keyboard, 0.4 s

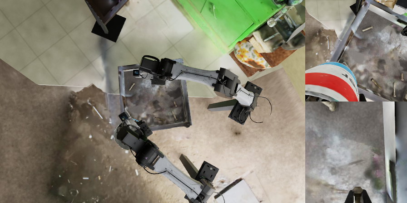R 13 1370 194, -17 99 0, 2 1 100, 11. L -74 1207 -32, -20 86 47, 83 -11 54, 9. Camera 1426, 0 100 5, 100 0 0

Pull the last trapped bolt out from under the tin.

R> d2 f39 w5 x11 L> x9
